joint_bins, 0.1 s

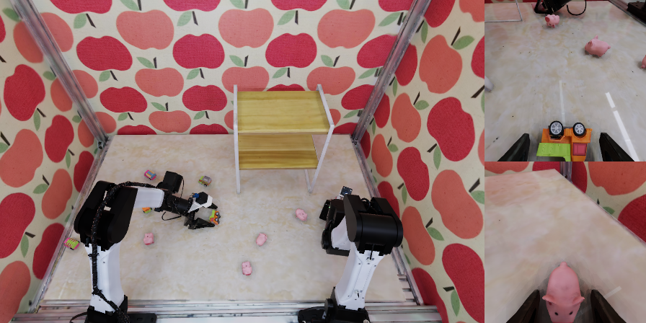R joints -8 113 24 62 16 8, 384 -410 13, 79 -41 -45, -45 -89 1, 52. L joints -15 122 64 -14 62 69, 338 59 28, -9 -89 -44, -100 10 0, 69. Camera -110 -40 890, 63 -1 -78, -2 -100 0

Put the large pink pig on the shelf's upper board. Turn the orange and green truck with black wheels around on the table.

128 127 128 126 128 128 127 128 128 127 129 128 127 174
